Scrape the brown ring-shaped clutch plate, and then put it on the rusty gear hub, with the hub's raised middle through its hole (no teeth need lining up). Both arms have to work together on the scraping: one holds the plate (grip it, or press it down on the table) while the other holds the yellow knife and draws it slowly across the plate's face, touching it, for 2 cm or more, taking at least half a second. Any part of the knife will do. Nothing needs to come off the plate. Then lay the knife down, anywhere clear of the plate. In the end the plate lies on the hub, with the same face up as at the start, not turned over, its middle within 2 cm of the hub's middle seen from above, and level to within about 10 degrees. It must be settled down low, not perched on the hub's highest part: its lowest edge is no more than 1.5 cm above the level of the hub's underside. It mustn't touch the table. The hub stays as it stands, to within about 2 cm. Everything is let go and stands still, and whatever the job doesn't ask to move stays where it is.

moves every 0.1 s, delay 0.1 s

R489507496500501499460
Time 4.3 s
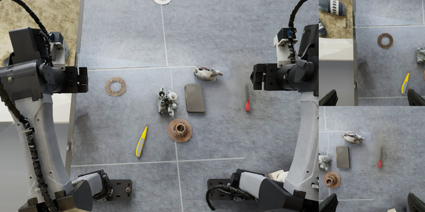C569 R569654332493589546600508499093 L433653326499590544600498507093

R477514492499502498460
R457526483499505499465
R445531478500509499485
R440535476500513499492
R442536479501517499500
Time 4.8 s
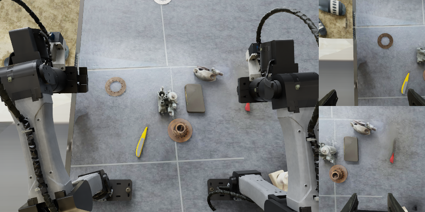C569 R548666324493591540600506504040 L433653326499590544600498507093

R444537482502520500500
R445538483503522500500
R444537484503523501500
R442539485503523501500
R443540485503522501500
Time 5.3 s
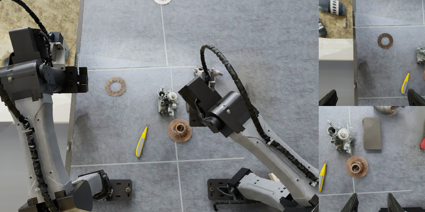C569 R521683313499593537600503494040 L433653326499590544600498507093

R443539485503521501500
R446536486503519502500
R447534486503518502500
R449528488504516503500
R450525489504514503500
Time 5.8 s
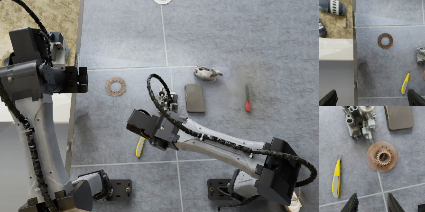C569 R497701305506594534598502479040 L433653326499590544600498507093

R455524490504512502500
R459524490503511502500
R465523491503509501500
R469523491503508500500
R474521492502507500500
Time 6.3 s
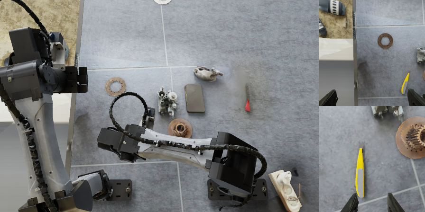C569 R480712300507594534595504469040 L433653326499590544600498507093

R478520493502506499500
R487518496502505499500
R493517498502503499500
R499513499501502498500
R502510499
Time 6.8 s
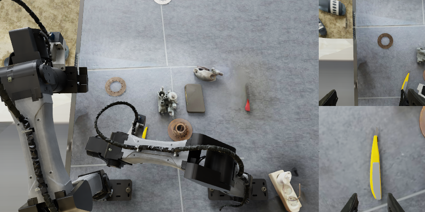C569 R472719299506594535593507465040 L433653326499590544600498507093

R505509499501501496500
R507507498501501496500
R508506498501501496500
R509506498501500495500
R509505498501500495500
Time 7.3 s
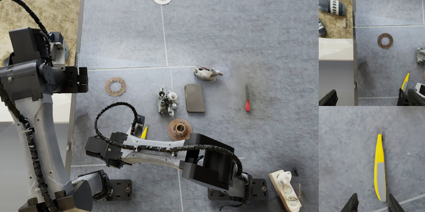C569 R471720299505594535593508464040 L433653326499590544600498507093

R509504498501500495500
R508504498500500495500
R508503500501500495500
R507502501501500496500
R505500501
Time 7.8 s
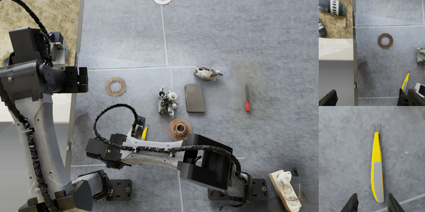C569 R473722298508593535593505464040 L433653326499590544600498507093

R503499501
R501499501
hold
hold
hold
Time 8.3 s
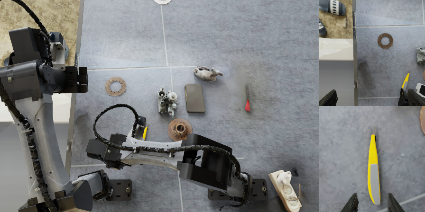C569 R474721298510593535593504465040 L433653326499590544600498507093

hold
R500502502
R501505504500498500500
R502510505
R502515507500497501500
R498516507500498502500
R495515506500498503500
R493511506500499503500
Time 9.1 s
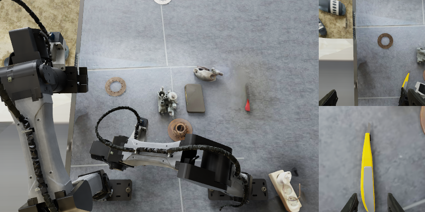C569 R476726298511593535594502467040 L433653326499590544600498507093

R494509506
R495506506
R497504506
R498503505
R498503505
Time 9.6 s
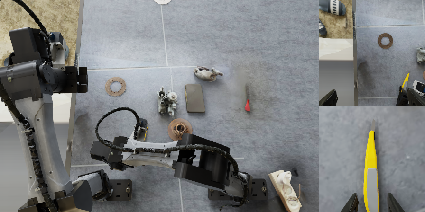C569 R475728298510593535594503467040 L433653326499590544600498507093

R498502505
R497502505
R498502504
R498501502
hold
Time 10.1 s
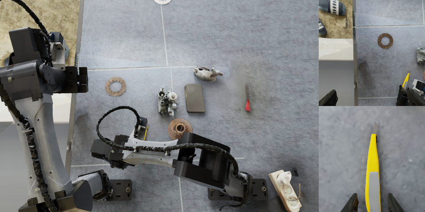C569 R474728300509593536594504467040 L433653326499590544600498507093

hold
hold
hold
R500500500500500500460
R500500499500500500460
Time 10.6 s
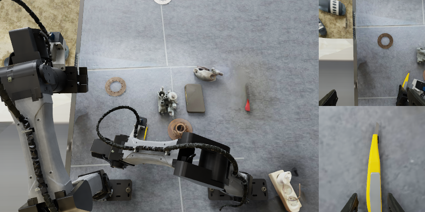C569 R474728300508593536594504467018 L433653326499590544600498507093

R500493499500500500482
R500486499500500500482
R500472500500500500482 L500509506497494499460
R500458500 L500517512493489499460
R497450515498491502490 L500534524487478497460
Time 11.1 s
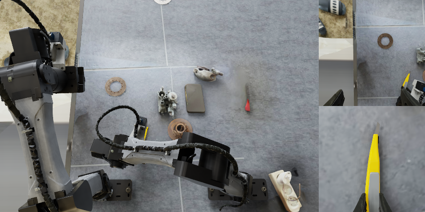C569 R474726300510593535594502467018 L434654327499591542600497509054

R498447529495482503490 L499547533482469496460
R498457547492470503490 L498553538480462495460
R496469556490461502490 L497552538481458494474
R492481557489454501490 L497546538484457493491
R486487556489450502490 L498545535484456491500
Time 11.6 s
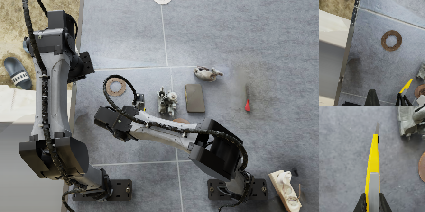C569 R476715319501596527600501493018 L435676345495599513589498546000

R481494555489448501490 L501546533484457489500
R482501553489447500490 L504549531483457486500
R486504545489451498490 L508551526484460484500
R490504538490455498490 L510551522486461483500
R492504522492464498490 L512548513488468485500
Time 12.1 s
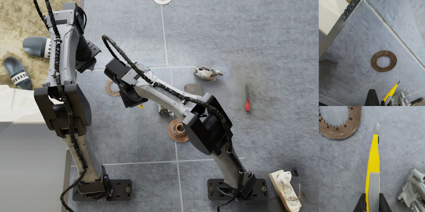C569 R471717345491599513590502544018 L435697364508600495557500582000

R494506509493473499490 L516544510491474487500
R496505497495483500490 L517538506495482491500
R495502494496489501490 L518537501496488494500
R494497495498494502490 L516534497496493496500
R494497496498497503490 L513530498497496498500
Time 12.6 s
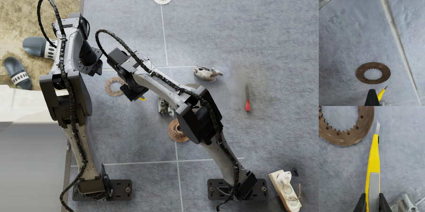C569 R471720348493600506578502562018 L438712367518598492538501592000

R494496497498498503490 L511526498498497498500
R494496497498498503490 L509524496497498499500
R494496497499499503490 L506520495496498499500
R494496498499499503490 L505515496496498499500
R494496498 L505512494496499499500
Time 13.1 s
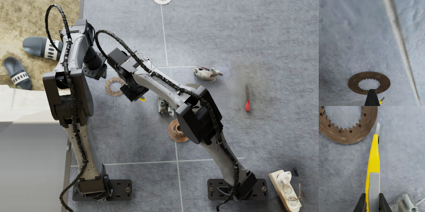C569 R471720347492600505577503563018 L440718368519598495537498593000

R495496499 L504511492495499499500
R496496500 L505510490494499498500
R497497500 L505508491494499498500
R498498500 L505508490494499498500
L504508490494499499500
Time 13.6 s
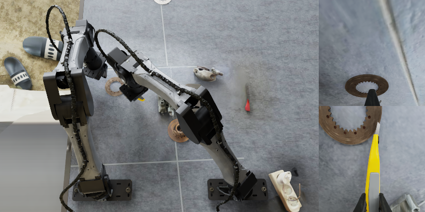C569 R470720347490599504577505563018 L440719368519598495537498593000

L504507491495499499500
L503505491495500499500
L502502493497500499500
L501500496
L500499498
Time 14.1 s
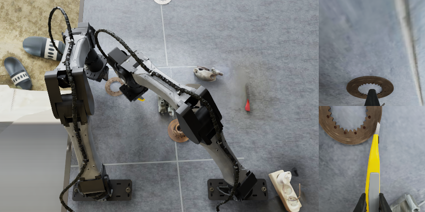C569 R470720347490599504577505563018 L441721366520598491536502593000

hold
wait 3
R501501500 L500500500
R501503500 L501503500
R501505500 L502505500
R500507500 L502505503
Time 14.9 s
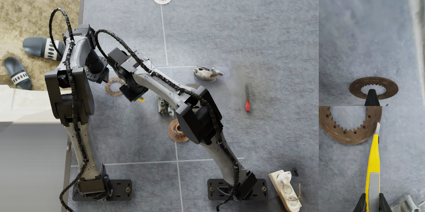C569 R470721347491600504577505563018 L441722364520597488536504593000

R499508500 L502505505
R499509501 L501505507503500501500
R499509501 L501505507503500501500
R499509501 L500506507
R500510500 L500507505
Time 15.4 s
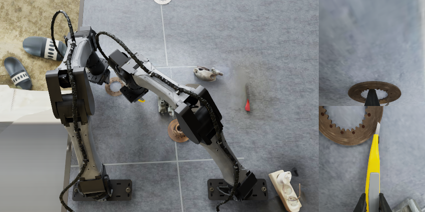C569 R470723347490599505577505563018 L442724365520597489536503593000

R502511499 L500507505
R503510498 L500506504
R504509496 L499505505
R505508495498500497490 L500505504
R506508495497500497490 L500505504
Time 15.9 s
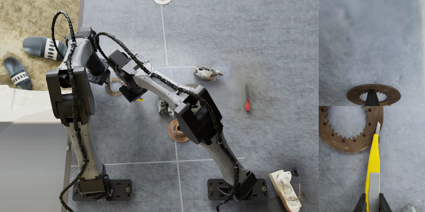C569 R468724348488599507577505564018 L442725365520597490536502593000

R506508495497500497490 L500504504
R506508495497500497490 L500504503
R505507494497500497490 L500503502
R505507495497500497490 L500502502
R505507495497500497490 L500502502
R505507495497500497490 L500502502
R505507495498500497490 L500502502
R505507495498500497490 L500502502
R505506496498500498490 L500502502
R505506496498500498490 L500502502
R505506496498500498490 L500502502
R504506495498500498490 L500502502
R504505495498500498490
R505505492498500498490
R506504488498500498490
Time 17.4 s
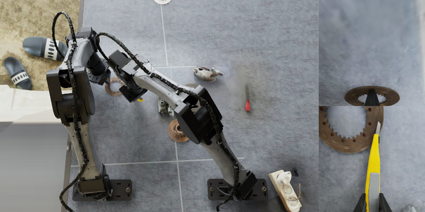C569 R469724348488599507577505564019 L442725365520597490536502593000

R506504485498500498490
R506503483497501497490
R505503481497501497490
R504502480497501497490
R503502478497500497490
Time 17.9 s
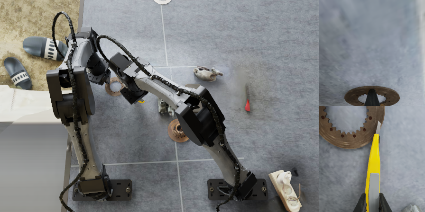C569 R470725346489599507577504563019 L442725365520597490536502593000

R500500480497500498490
R498498482
R496497483
R495496483
R493496482
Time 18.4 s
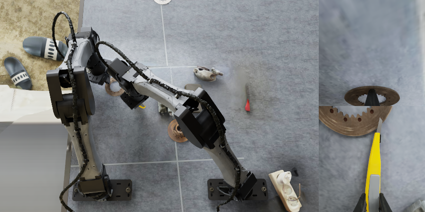C569 R470726342491599506577503563019 L442725365520597490536502593000

R492496483
R490496483
R491496485
R493496488
R494491491
